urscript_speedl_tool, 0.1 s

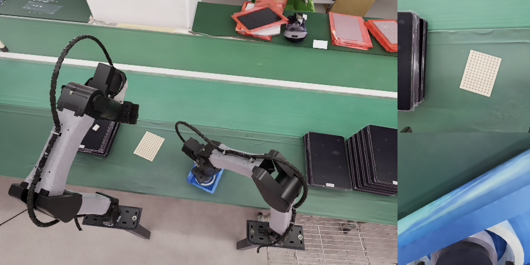R 49 910 316, 1 100 6, 82 -4 57, 60. L -237 633 427, 2 90 44, 99 4 -12, 86. Camera 931, 2 87 49, 100 -2 0

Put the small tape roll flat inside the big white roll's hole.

speedl(in_tool([0.005, 0.000, -0.087, 0.01, 0.04, 0.00]), a=5) # right
rq_move(75) # right
speedl(in_tool([-0.014, -0.081, 0.070, -0.06, -0.20, 0.24]), a=5) # left
rq_move(47) # left
